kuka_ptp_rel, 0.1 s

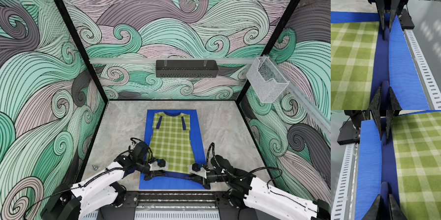R joints 53 36 15 -17 -27 -13, 82 -70 120, 8 83 -55, 99 -15 -8, 11. L joints -37 56 24 -23 47 40, 100 70 121, -13 -82 -56, -99 10 9, 11. Camera -135 57 899, 65 0 -76, 0 -100 0

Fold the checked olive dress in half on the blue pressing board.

R: PTP_REL {A1 0.13, A2 -0.20, A3 -0.06, A4 -0.02, A5 0.24, A6 -0.11}
R: GRIP(0.0)
L: PTP_REL {A1 -0.08, A2 0.13, A3 0.15, A4 -0.14, A5 -0.15, A6 0.15}
L: GRIP(0.0)
